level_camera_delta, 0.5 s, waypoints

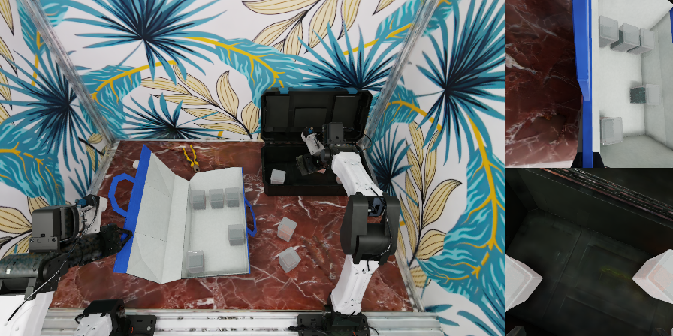R 212 733 611, -19 80 57, 92 -5 39, 84. L -315 639 286, 34 73 60, 88 -47 7, 5. Camera 884, 1 78 62, 100 -1 0

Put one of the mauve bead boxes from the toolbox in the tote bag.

R598531535502551502501 L500500500500500500495
